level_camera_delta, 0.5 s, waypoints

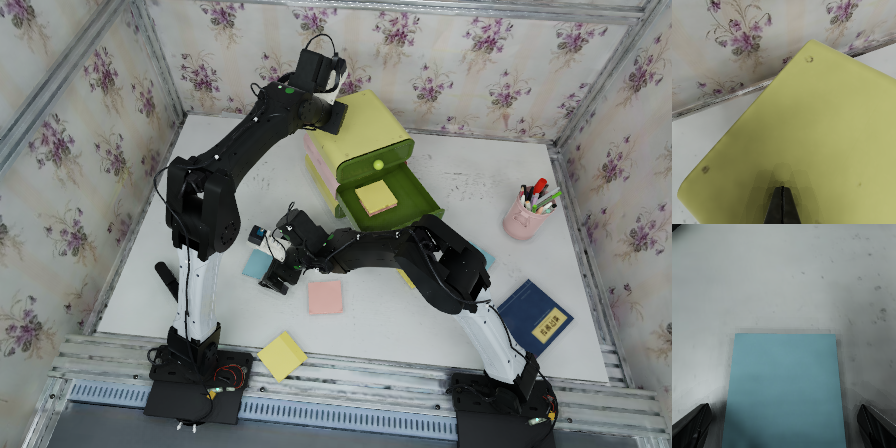R -138 861 458, -66 72 20, 30 1 95, 96. L 4 635 724, 33 68 66, 89 1 -45, 0. Camera 875, 1 83 56, 100 -2 0

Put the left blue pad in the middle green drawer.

R500506501500500499501 L498514495495501502501
